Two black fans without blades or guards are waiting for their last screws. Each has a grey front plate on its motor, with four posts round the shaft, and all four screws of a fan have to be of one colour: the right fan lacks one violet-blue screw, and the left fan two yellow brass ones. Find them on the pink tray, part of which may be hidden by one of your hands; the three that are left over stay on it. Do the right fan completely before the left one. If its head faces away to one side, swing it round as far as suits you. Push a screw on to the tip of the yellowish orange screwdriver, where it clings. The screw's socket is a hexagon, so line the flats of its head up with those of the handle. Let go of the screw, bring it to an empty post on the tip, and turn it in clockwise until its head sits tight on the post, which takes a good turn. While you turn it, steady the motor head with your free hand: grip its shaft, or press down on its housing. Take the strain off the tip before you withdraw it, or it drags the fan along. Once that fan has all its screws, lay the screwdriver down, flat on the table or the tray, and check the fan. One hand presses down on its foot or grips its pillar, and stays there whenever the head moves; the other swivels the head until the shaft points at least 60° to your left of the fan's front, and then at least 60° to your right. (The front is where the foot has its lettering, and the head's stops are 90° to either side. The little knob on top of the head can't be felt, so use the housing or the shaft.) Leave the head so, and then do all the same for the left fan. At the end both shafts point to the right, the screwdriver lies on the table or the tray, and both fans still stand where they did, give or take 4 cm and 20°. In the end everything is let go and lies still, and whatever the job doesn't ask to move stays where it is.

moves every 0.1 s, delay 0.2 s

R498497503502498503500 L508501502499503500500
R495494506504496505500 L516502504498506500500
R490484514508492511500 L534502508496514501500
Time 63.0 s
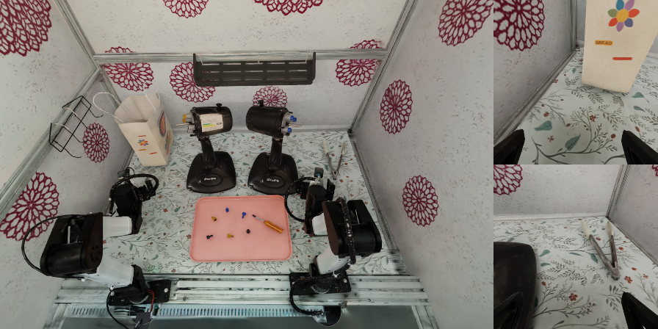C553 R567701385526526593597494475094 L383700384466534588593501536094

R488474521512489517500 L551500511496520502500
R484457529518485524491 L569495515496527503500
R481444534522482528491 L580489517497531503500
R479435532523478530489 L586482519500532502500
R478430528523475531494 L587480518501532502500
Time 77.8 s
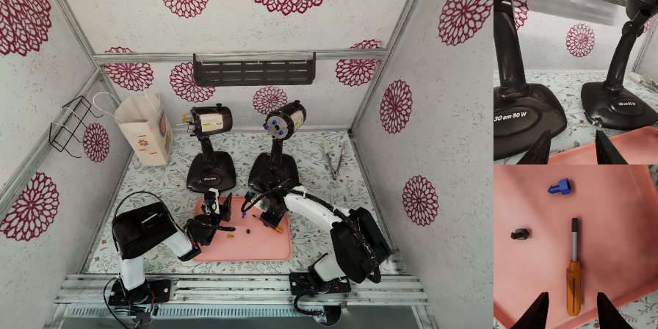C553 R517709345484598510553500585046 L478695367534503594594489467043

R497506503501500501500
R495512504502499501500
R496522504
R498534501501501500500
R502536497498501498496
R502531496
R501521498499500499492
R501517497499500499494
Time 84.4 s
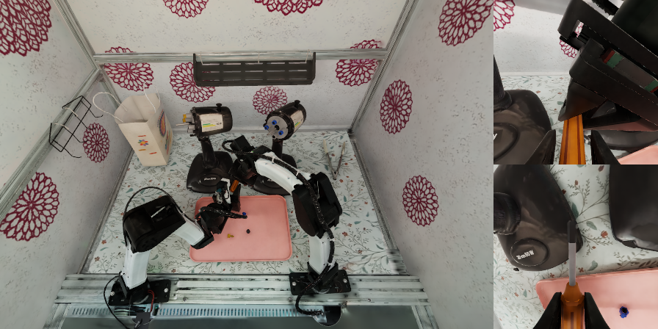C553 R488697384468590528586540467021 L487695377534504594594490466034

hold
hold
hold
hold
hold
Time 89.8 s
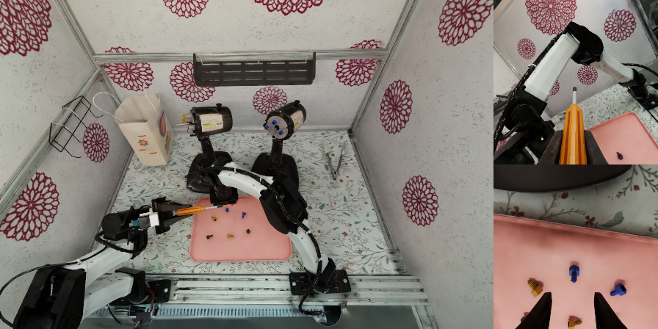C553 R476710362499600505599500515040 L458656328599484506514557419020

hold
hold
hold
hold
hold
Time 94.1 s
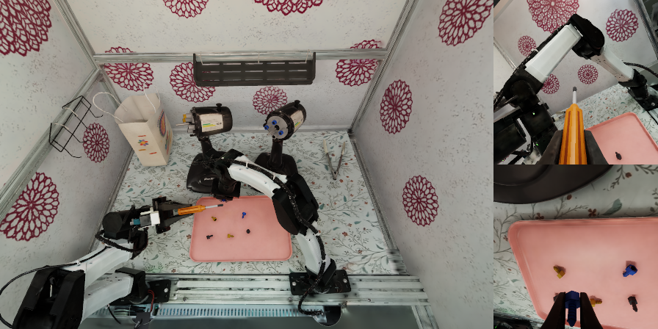C553 R476695362471596501595529488013 L458656328599485507514555418020

R501415492502506551490 L502499503491501500490
R505407487504503553490 L504498506483503500490
R513404477508498553490 L509495510470505499490
R518403469511494552490 L512494511459507499490
R524412458513489548490 L515494513452507500490
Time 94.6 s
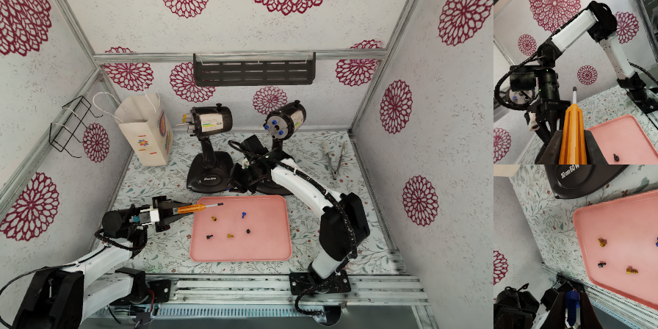C553 R483670358425566507562574474013 L459654329599485505512547413020

R528420450516486544490 L515494515448506500490
R528437449516485536490 L515494514446506501490
R526451450516486529490 L515494513445506501490
R518465463514489520490 L515494511447505501490
R512476474511492513490 L515493509449505502490
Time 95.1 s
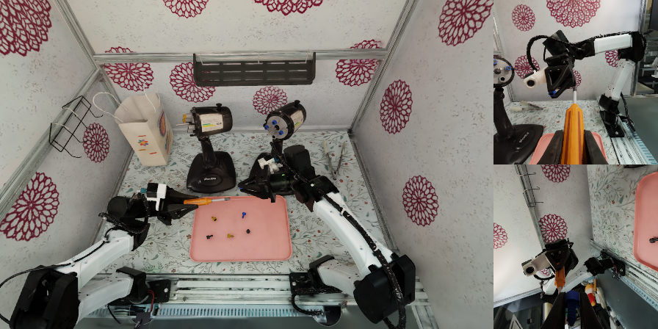C553 R494650344404527507525595484013 L464649331599487502502500400020

R506482485509494508490 L512495507459504502490
R504487492508496505490 L508495505469503501490
R503490494507497504490 L504499504481501501490
R502491496507498504490 L503501503489500500490
R502491496507499503490 L502501502494499500490
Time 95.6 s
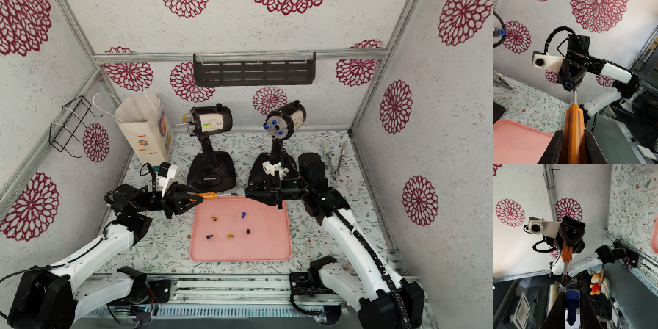C553 R498644336401515501514598490013 L468645333599489500495453412020

R502491497507499503490 L502500502497499500490
R502492497507499503490 L502500501
R501494498505499502490
R501498499
L500498500
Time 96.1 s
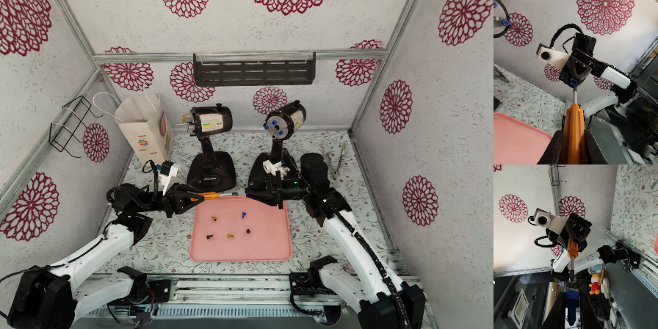C553 R498643335401512501512599495013 L469646333599490501495446416020

L500498500
L500498500
hold
hold
hold
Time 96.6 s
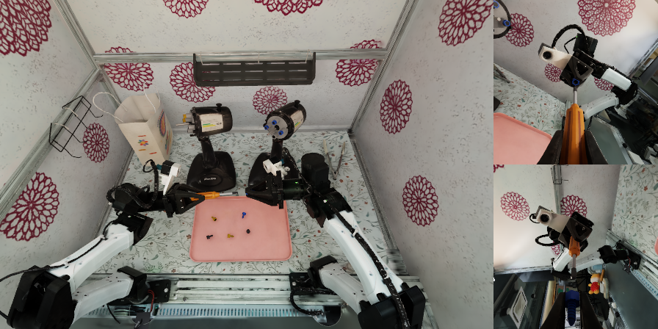C553 R498642335401511500511599496013 L469645334599489502496445416020

hold
hold
L501500500502501500490
L502499501
L504499501503501500490
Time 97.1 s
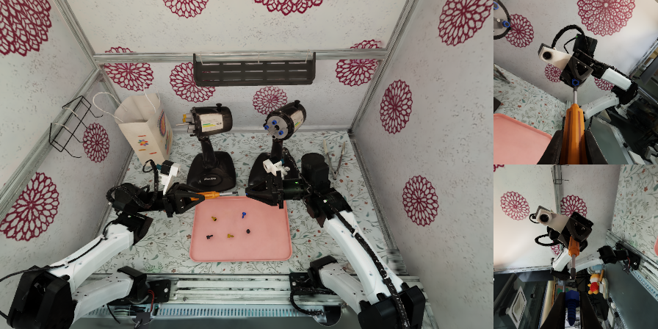C553 R498642335401511500511599497013 L469645334599489502496446416020

L507500502
L509501503
L510501503
L510501503
L507502503
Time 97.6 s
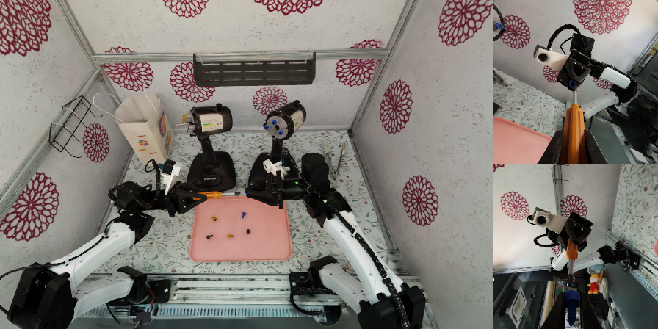C553 R498642335401511500511599497013 L472644333599489500494449414020

L504503504
L501504505
L501504504
L501504504
L501504503
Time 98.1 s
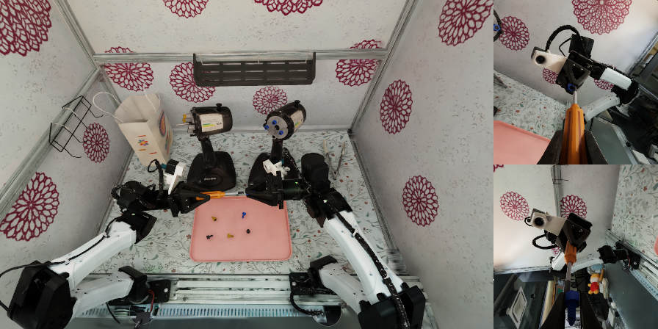C553 R498642335401511500511599496013 L473644333599489500494450414020

L500503503
L500502502
hold
hold
hold
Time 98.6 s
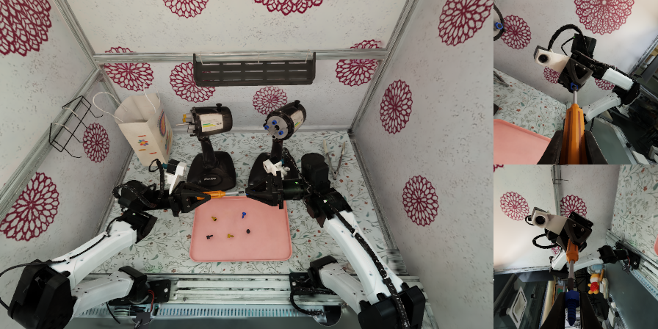C553 R498642335401511500511599496013 L473644334599489501495449414020

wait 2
L501500500499500500490
L503500500498501500490
L502500500
L502500500
L501499498
L501498498
L502498498
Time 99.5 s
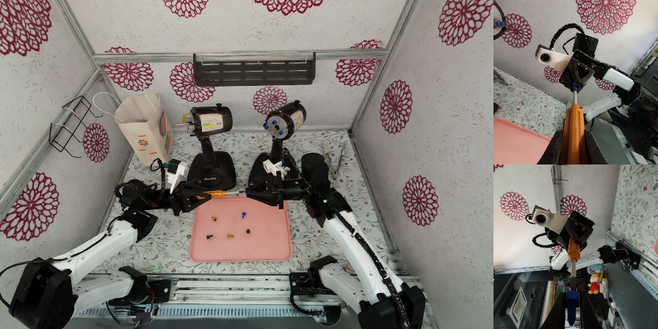C553 R498642335401511500511599496013 L474645334599490501495447415020

L502498499
L502499499
hold
L501500500
L501500500
L502500501
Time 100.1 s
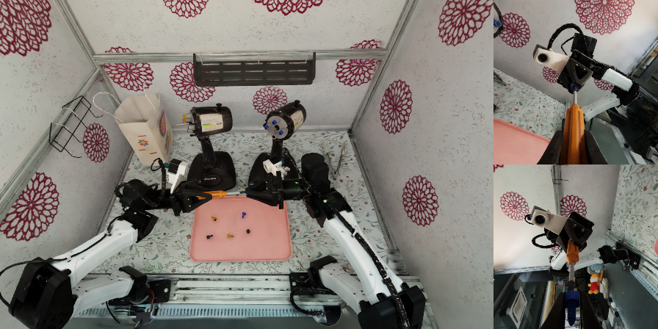C553 R498642335401511500511599496013 L474644334599489500494447415020

hold
L502501501
hold
hold
hold
hold
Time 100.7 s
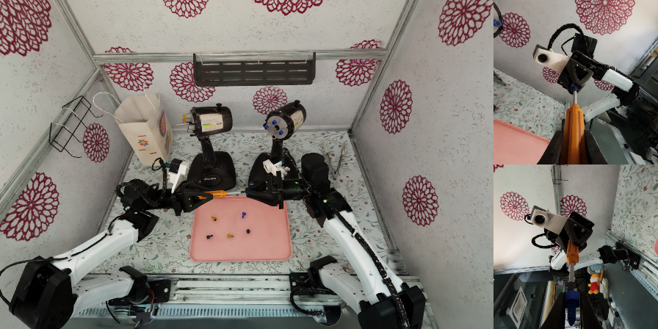C553 R498642335401511500511599496013 L475644334599489500495447416020

hold
L502500500
L503500500501501501490
R498500499 L505499500494502501490
R497501497499498500490 L506498499487503500490
R496502496 L506498497502502500490
R496502496499497500490 L506499495520500500490
R495503495499497500490 L506498495521500500490
R495503495499496500490 L507498494516501500490
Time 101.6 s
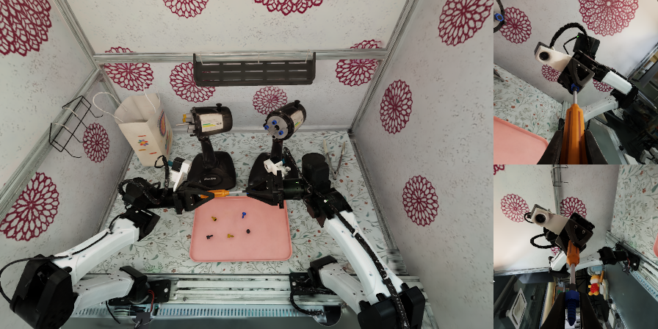C553 R499642336401512502512599496013 L476644335600490500495444417020

R495503495499496500490 L506498494501503500490
R495503495499496500490 L505499494491504500490
R495503495499497500490 L503499494483505500490
R495503495499497500490 L503499494479505500490
R495503495499497500490 L503499494483505500490
